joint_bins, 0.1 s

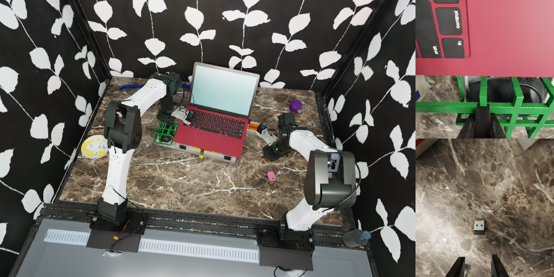R joints 4 93 55 -38 -9 -34, 319 -252 52, 21 18 -96, 63 -77 0, 26. L joints -16 132 115 -73 -3 84, 433 187 69, 2 4 -100, -99 17 -1, 12. Camera -175 -28 909, 54 4 -84, 9 -100 2

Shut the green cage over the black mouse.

128 128 128 128 128 128 72 128 128 128 128 128 128 24
